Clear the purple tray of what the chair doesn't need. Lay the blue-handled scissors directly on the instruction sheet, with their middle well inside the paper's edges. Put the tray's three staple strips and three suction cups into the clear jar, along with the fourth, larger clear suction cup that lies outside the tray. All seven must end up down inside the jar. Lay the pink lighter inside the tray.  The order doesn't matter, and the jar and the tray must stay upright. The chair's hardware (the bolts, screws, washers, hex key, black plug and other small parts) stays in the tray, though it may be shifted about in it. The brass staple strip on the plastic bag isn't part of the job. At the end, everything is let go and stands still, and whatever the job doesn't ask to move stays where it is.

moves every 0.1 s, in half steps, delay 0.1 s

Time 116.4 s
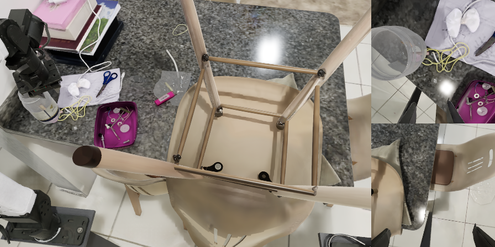C558 R619603330503587549600501492092 L397642369483596522586504551032

L592498495493498489500
L572496499497496490500
L572500499497494490500
L576506499495494491500
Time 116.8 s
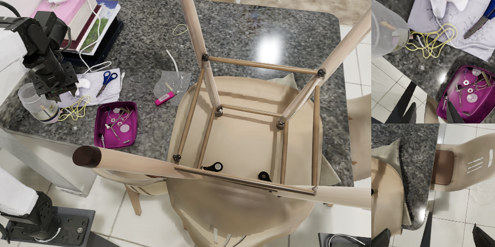C558 R619603330503587549600501492092 L409645366486598515587504549032

L590514495493496491500
L572508497495496491500
L570512496495496491500
L574516497495496491500
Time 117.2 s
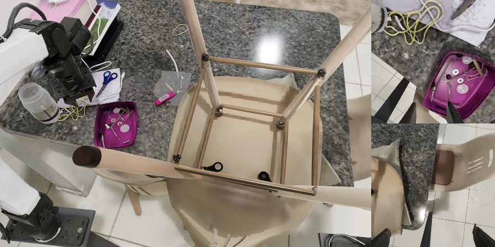C558 R619603330503587549600501492092 L420650364490599508587505549032

L586526494493498489500
L572518497495496491500
L570522500495496491500
L572526499495496489500
